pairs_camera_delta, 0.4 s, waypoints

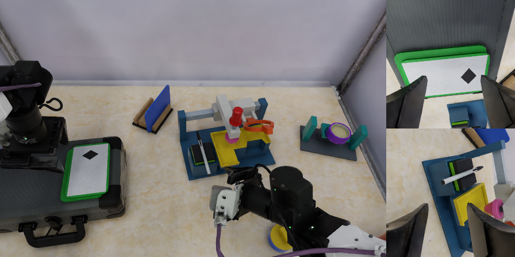R 78 127 655, -74 -20 64, 14 -98 -15, 48. L -316 64 633, -23 54 81, -11 -84 53, 69. Camera 719, 2 -61 -79

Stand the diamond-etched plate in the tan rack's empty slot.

R: position x=-160 y=-26 z=+16 rotation rx=+30.2 ry=-17.4 rz=-20.1 grip=-10 | L: position x=-8 y=+17 z=+2 rotation rx=-5.2 ry=-2.8 rz=-0.2 grip=+1
